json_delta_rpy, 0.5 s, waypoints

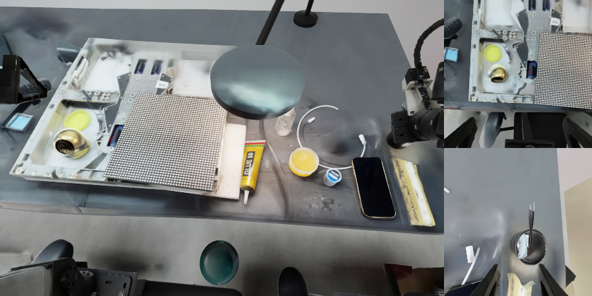R 394 -381 106, 56 -28 -78, 0 -94 34, 44. L 271 362 303, 45 2 -89, 3 -100 -1, 93. Camera 49 9 566, 48 6 -87, 8 -100 -3

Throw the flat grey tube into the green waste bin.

{"right": {"position": {"x": 23.6, "y": -8.2, "z": -13.7}, "rotation": {"roll": 0.0, "pitch": -1.7, "yaw": 0.2}, "grip": 0.47}}
